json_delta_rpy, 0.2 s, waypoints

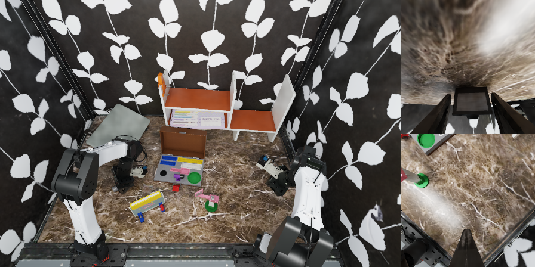R 228 -343 153, 29 30 -91, 71 -70 0, 0. L 275 293 20, -23 34 -91, -84 -54 1, 70. Camera -131 -64 882, 65 -1 -76, 0 -100 2

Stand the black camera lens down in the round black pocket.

{"left": {"position": {"x": -0.3, "y": 0.1, "z": 0.2}, "rotation": {"roll": 0.0, "pitch": 0.1, "yaw": 0.0}, "grip": 0.69}}
